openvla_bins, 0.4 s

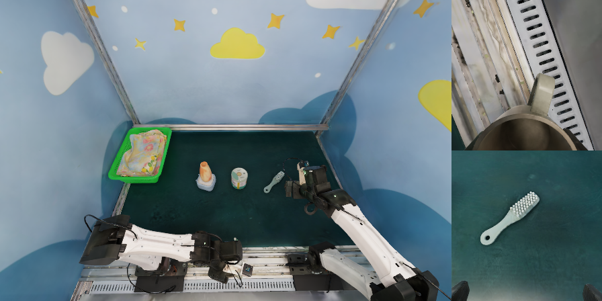R 312 156 799, -3 1 100, 100 -1 3, 93. L 12 446 693, 36 69 63, -32 72 -61, 60. Camera 877, 1 -64 -77

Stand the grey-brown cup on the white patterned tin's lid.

128 128 128 128 128 128 255 129 125 125 128 129 127 51
